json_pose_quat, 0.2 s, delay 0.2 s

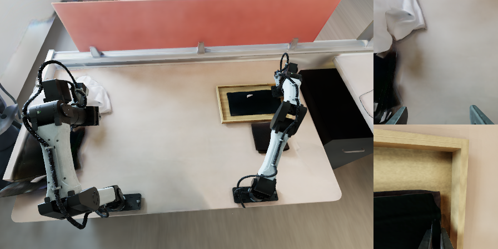R 536 -571 31, 28 -28 -92, 0 -96 30, 9. L 279 355 311, 47 1 -88, -1 -100 -2, 65. Camera -117 10 956, 47 -3 -88, -6 -100 0
{"right": {"position": [0.536, -0.571, 0.031], "rotation": [0.148, 0.979, 0.023, 0.140], "gripper": 0.009}, "left": {"position": [0.279, 0.355, 0.311], "rotation": [0.008, -0.969, 0.006, -0.245], "gripper": 0.065}}

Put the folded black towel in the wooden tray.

{"right": {"position": [0.536, -0.570, 0.036], "rotation": [0.149, 0.978, 0.023, 0.144], "gripper": 0.000}, "left": {"rotation": [0.008, -0.970, 0.007, -0.244], "gripper": 0.066}}
